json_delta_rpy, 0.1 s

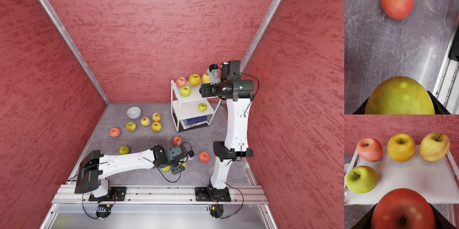R 442 -254 422, 76 19 -62, 24 -97 -1, 67. L 142 -115 109, 14 -42 -89, -95 -31 0, 63. Camera -52 -62 799, 64 -1 -77, 0 -100 1

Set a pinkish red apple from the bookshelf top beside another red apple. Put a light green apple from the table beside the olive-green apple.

{"right": {"grip": 0.29}, "left": {"position": {"x": 0.5, "y": 0.6, "z": -0.1}, "rotation": {"roll": 0.0, "pitch": -0.3, "yaw": 0.0}, "grip": 0.25}}
